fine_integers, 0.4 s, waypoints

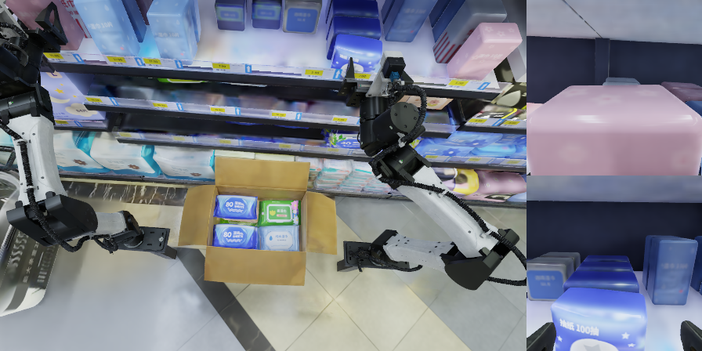R 338 -238 495, 98 0 18, 0 -100 2, 93. L 403 517 530, 98 4 20, 3 -100 5, 74. Camera -149 -21 966, 39 1 -92, 7 -100 2
33778,-23818,49454,20060,199,24019,9311,40256,51701,53018,19729,906,24249,7422

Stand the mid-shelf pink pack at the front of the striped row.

33791,-23847,49463,20059,199,24024,9400,41053,50709,53125,19369,299,24808,6328
